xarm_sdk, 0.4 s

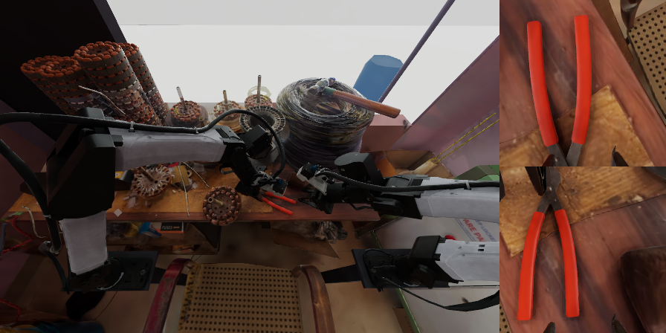R 206 -151 57, 32 61 -73, 88 -48 -1, 33. L 214 -18 49, -18 -44 -88, -87 49 -6, 33. Camera -39 27 554, 59 -1 -81, -1 -100 0
right.set_servo_cartesian([206.4, -150.8, 57.3, -178.9, -43.4, 60.5])
right.set_gripper_position(304)
left.set_servo_cartesian([214.0, -17.8, 49.3, -175.8, -28.4, -121.2])
left.set_gripper_position(309)

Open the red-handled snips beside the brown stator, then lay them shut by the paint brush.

right.set_servo_cartesian([201.4, -146.7, 57.9, -178.8, -43.8, 62.0])
right.set_gripper_position(293)
left.set_servo_cartesian([213.4, -29.7, 57.2, -174.9, -30.6, -122.5])
left.set_gripper_position(300)
